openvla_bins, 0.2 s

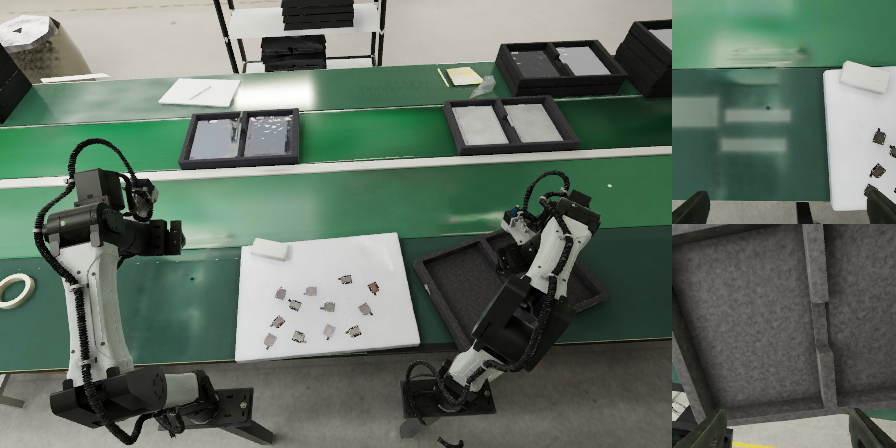R 422 103 870, -1 44 90, 98 -18 9, 77. L -370 37 774, 0 13 99, 100 -4 1, 94. Camera 958, -3 -57 -82

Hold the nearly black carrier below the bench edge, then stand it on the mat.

144 140 140 117 126 122 206 128 128 128 128 128 128 255
